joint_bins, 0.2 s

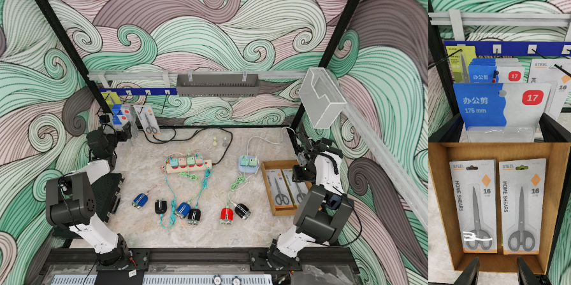R joints -29 95 80 -68 -6 -30, 291 -441 138, 15 5 -99, 4 -100 -5, 42. L joints 14 101 61 39 15 0, 527 396 263, 100 0 -3, 0 -100 1, 84. Camera -108 -69 883, 64 1 -77, 0 -100 -1

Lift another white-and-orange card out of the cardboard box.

112 119 93 172 110 113 109 129 133 133 128 128 128 209
